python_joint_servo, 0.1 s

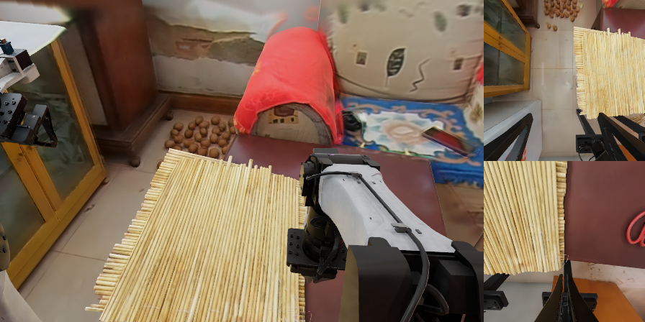R joints 7 82 59 -65 0 4, 241 -151 110, 5 1 -100, 5 -100 0, 8. L joints 40 91 110 -88 18 37, 282 346 312, 46 -1 -89, -1 -100 1, 95. Camera -97 -87 631, 76 14 -63, 18 -98 0
right.servo_j([0.120, 1.426, 1.035, -1.136, 0.000, 0.070])
right.gripper.move(0.008)
left.servo_j([0.693, 1.583, 1.922, -1.531, 0.314, 0.642])
left.gripper.move(0.095)

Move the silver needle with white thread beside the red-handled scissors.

right.servo_j([0.142, 1.465, 0.985, -1.079, 0.005, 0.102])
